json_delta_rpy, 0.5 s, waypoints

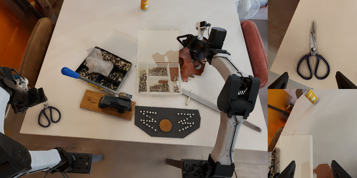R 643 -214 95, 63 68 -39, 29 -66 -70, 64. L 244 476 92, 11 8 -99, 49 -87 -1, 85. Camera 58 25 779, 38 1 -93, 5 -100 1

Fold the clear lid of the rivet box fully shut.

{"right": {"position": {"x": 18.9, "y": 8.2, "z": 11.6}, "rotation": {"roll": 1.3, "pitch": -2.4, "yaw": 1.3}}, "left": {"position": {"x": 0.3, "y": 0.0, "z": 0.0}}}
